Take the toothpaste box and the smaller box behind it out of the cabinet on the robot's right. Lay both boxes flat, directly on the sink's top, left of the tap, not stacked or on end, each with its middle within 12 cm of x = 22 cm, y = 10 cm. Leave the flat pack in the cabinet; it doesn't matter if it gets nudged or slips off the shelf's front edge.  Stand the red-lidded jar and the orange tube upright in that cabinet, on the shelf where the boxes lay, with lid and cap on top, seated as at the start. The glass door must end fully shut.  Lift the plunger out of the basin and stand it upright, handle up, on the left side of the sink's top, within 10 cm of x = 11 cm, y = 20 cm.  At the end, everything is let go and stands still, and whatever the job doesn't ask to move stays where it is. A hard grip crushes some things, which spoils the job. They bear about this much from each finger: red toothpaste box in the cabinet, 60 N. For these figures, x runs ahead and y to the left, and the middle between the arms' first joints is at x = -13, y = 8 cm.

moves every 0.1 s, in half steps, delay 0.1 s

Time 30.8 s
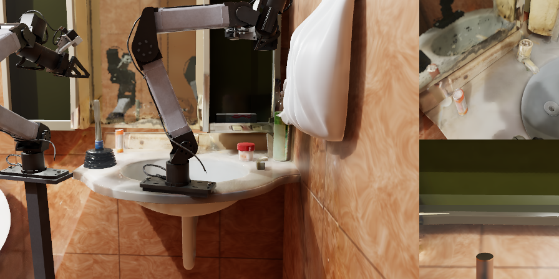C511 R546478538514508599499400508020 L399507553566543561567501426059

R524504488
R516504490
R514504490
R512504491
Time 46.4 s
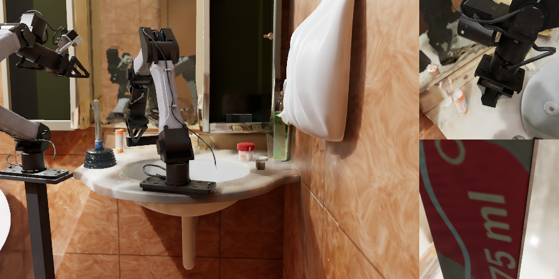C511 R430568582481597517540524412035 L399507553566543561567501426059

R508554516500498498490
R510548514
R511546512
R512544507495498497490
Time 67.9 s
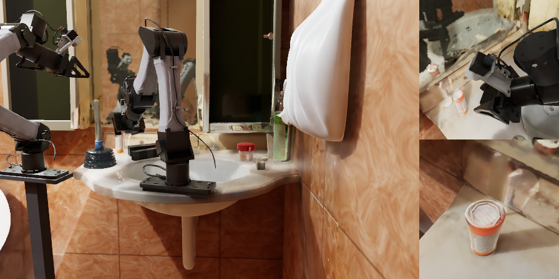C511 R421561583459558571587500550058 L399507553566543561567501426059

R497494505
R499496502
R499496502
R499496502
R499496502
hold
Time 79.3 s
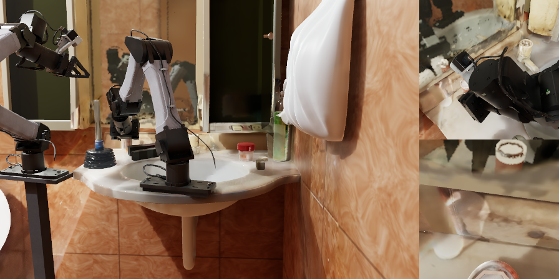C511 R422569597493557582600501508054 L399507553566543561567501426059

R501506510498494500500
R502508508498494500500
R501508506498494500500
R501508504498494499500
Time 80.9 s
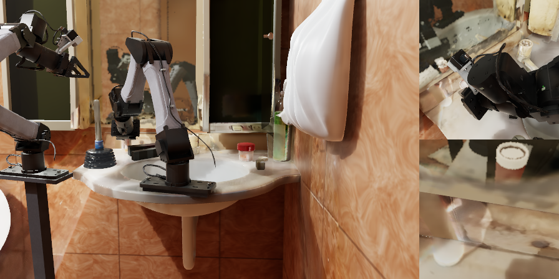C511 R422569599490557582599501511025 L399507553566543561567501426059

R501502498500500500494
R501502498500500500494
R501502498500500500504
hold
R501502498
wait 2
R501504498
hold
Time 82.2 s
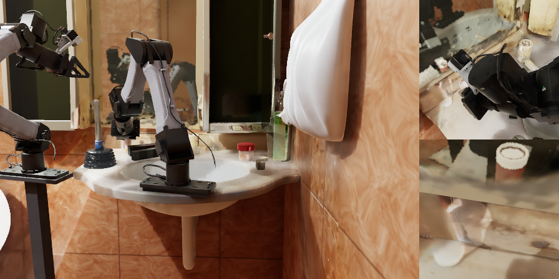C511 R422569599490556582599502511025 L399507553566543561567501426059

hold
R502494493495500497500
R506486490492500494500
R507456488492500494500
R507426486490500494500
R507396488493500496500
R503364497502500501500
R528364489507502504500
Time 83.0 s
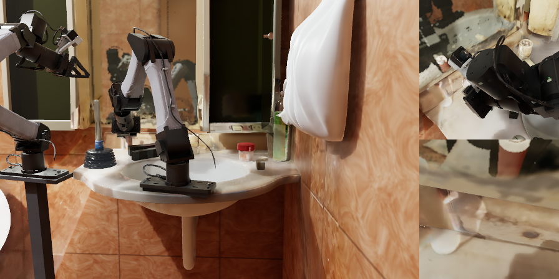C511 R423565597492561579599498511025 L399507553566543561567501426059

R555380471507502504500
R591406452502504501500
R620434436498506499500
R628452426493506498500
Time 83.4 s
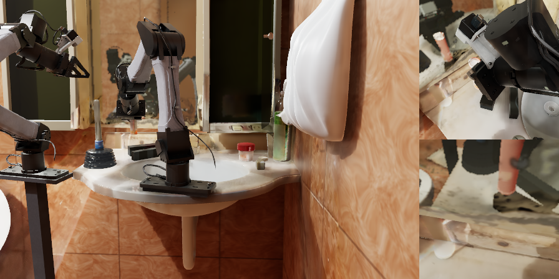C511 R434549592493558581600500508025 L399507553566543561567501426059

R625456422494504500500
R620458422496502499500
R617462418496502499500
R612466415494502500500
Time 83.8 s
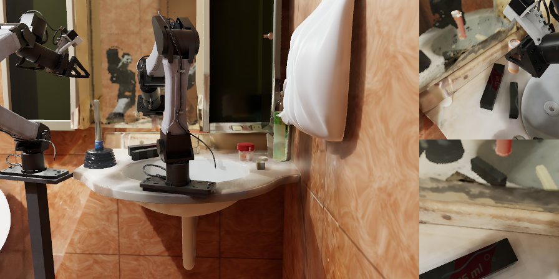C511 R453545582498560580600500503025 L399507553566543561567501426059

R609472410494500500500
R604476407494500500500
R601480404492500500500
R598478409494502500500
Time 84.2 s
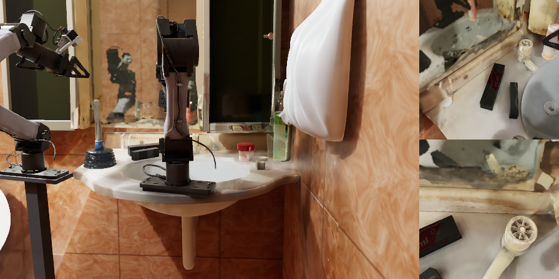C511 R477540569505560580600499494025 L399507553566543561567501426059

R598476415496504499500
R604472438496508499500
R608466464498512499500
R610458503498512499500
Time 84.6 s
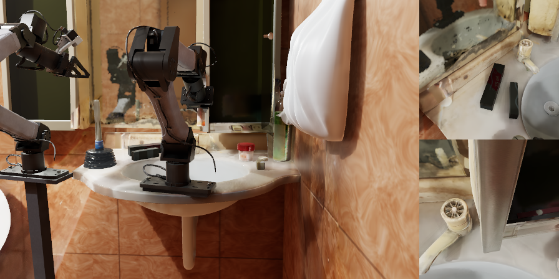C511 R500538558516563576598498481025 L399507553566543561567501426059

R614442535503510497500
R614440557505508497500
R616444567509508496500
R616442580513508493500
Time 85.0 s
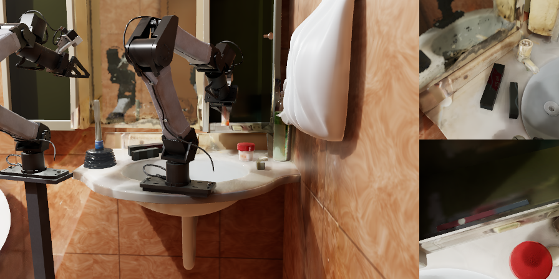C511 R520538563523568569595498470025 L399507553566543561567501426059

R616438590514508490500
R600440600516506490500
R584444609518504489500
R565454607518502489500
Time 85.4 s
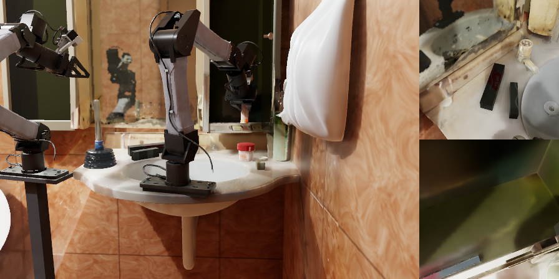C511 R536538577526569568594498466025 L399507553566543561567501426059

R555462608516500490500
R536476584514500492500
R524486560514500492500
R515490533513502493500
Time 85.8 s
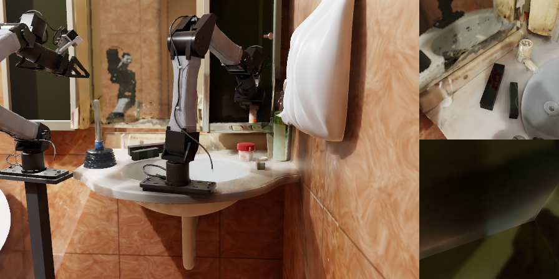C511 R543540589526566570595497468025 L399507553566543561567501426059

R509498520509504496500
R503500514506504499500
R500504508
R500506506
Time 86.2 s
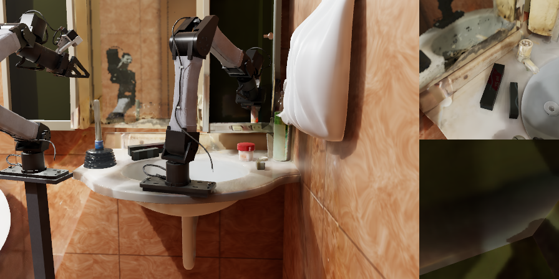C511 R544540591528563572594496467025 L399507553566543561567501426059

R499508504
R499508502
R497510503
R496510501
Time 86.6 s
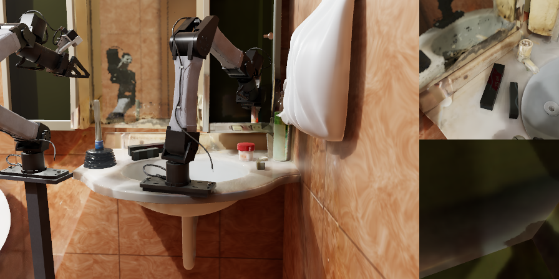C511 R544540592528562573594496467025 L399507553566543561567501426059

R496508501
R496510501
R496510501
R496510501
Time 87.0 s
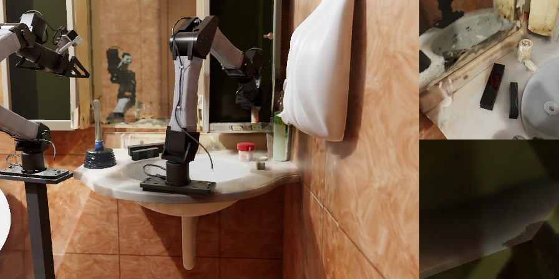C511 R544540592528562573594496467025 L399507553566543561567501426059

R496508499
R498508499
R497508497
R497508497
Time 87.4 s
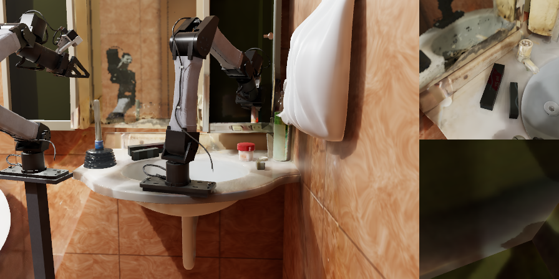C511 R544540592529562573594496466025 L399507553566543561567501426059

R495508497
R498508499
R495508497497498503527
R495510497497498503527
R492502486497498503516
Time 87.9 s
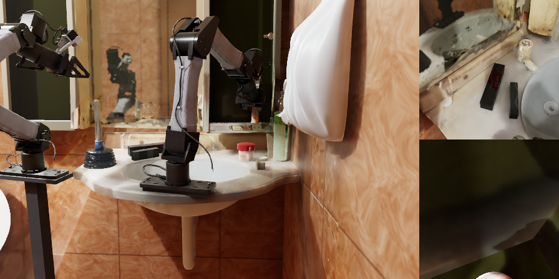C511 R544542592528563572594497466043 L399507553566543561567501426059

R490482478
R484462453505498497500
R475444428509498494500
R464430410513498488507
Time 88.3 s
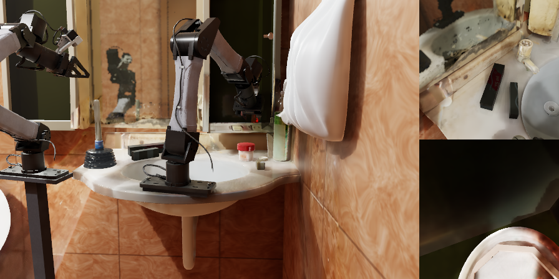C511 R540549587525569567594499466051 L399507553566543561567501426059

R463426406521500484507
R460460409522500480516
R460492417525500477512
R473516426529502478517
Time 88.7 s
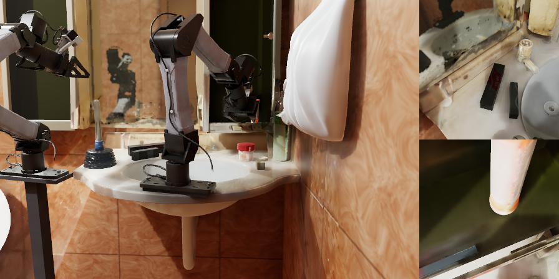C511 R531549570527569567593498464066 L399507553566543561567501426059

R487520435537506476512
R503506448540512479513
R508492459541514481508
R518462483539512484506
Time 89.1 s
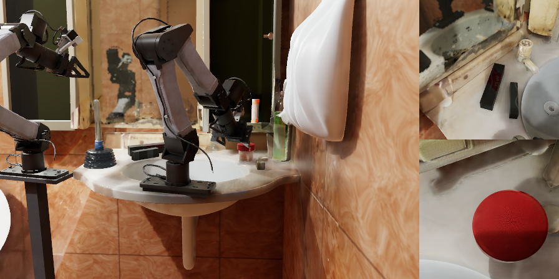C511 R523567552531569566591499459085 L399507553566543561567501426059

R522448496537510484500
R524438512533504483500
R520440515527502485500
R520440520525500485500
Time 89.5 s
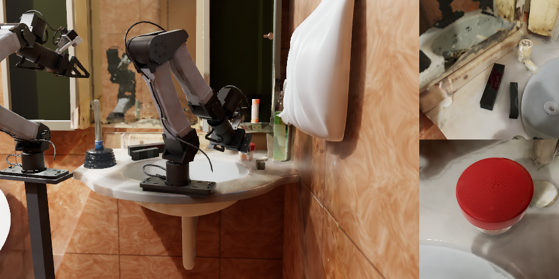C511 R523570547535564568588501453088 L399507553566543561567501426059

R520440520523500486500
R519442518521498486500
R519444518521498484500
R517444518521498484500
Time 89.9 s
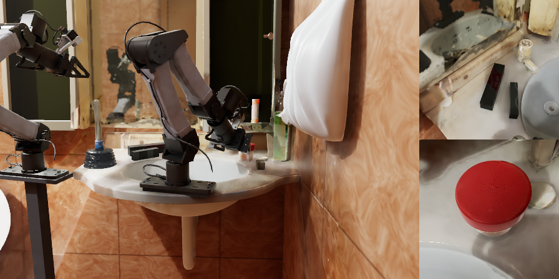C511 R523569548536563569588502453088 L399507553566543561567501426059

R515450517517498487500
R509466512512498491500
R506482507505498497500
R503492505
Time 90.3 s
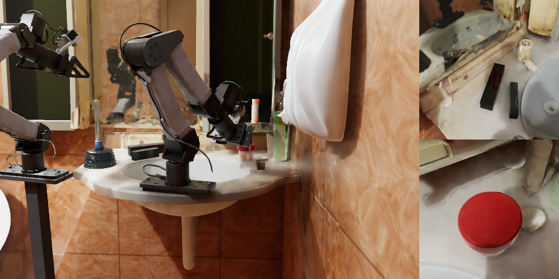C511 R525563550538555574588501453088 L399507553566543561567501426059

R503494503
R503494503
R503496503
R505496503
R505496503
R502496501
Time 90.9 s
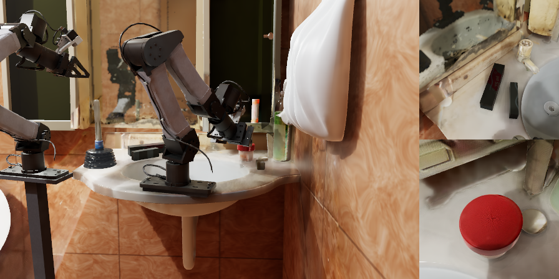C511 R525563550538555574589501454088 L399507553566543561567501426059

hold
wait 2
R509500510501502498500
R518500522505502495500
R529512542505502495500
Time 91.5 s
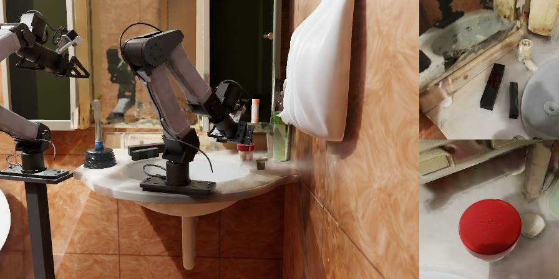C511 R526563551539554574589501453088 L399507553566543561567501426059

R537520555507502494500
R536526561504502493500
R537524563506504492500
R533518556507506494500
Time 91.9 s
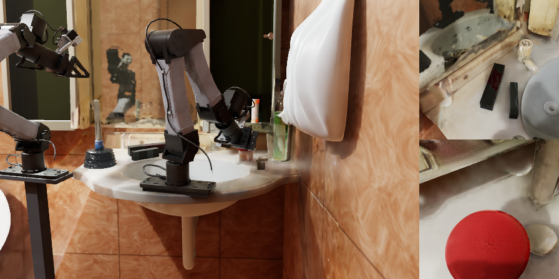C511 R530570559536556575590501456088 L399507553566543561567501426059

R530518544505506495500
R522512527503506497500
R513510517501506498500
R506508509500506498500
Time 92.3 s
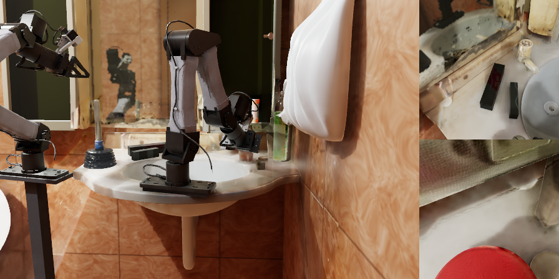C511 R534572564537554576590501456088 L399507553566543561567501426059

R503510505498506500500
R502512501498506500500
R502514500498506500500
R500514498496506501500
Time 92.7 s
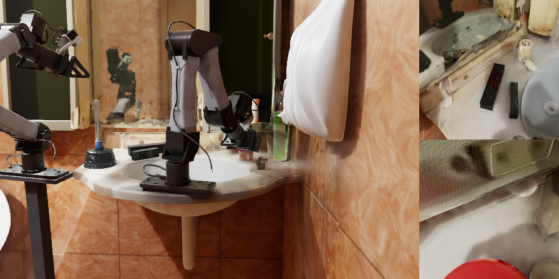C511 R534571566537553576590501456088 L399507553566543561567501426059

R499514496496506501500
R499514496496506501461
R499512496496506501461
R499510496498504500479
